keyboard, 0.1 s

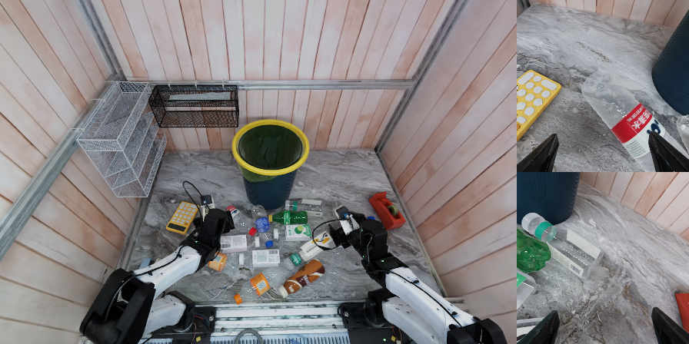R 305 786 412, -18 47 86, 86 -34 37, 84. L -162 790 438, -9 54 84, 98 -12 18, 81. Camera 891, 0 77 63, 100 0 0

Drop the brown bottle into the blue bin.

R> a14 r5 s16 k2 q6 l4 x3 L> d18 r4 s12 k3 q1 l1 x13
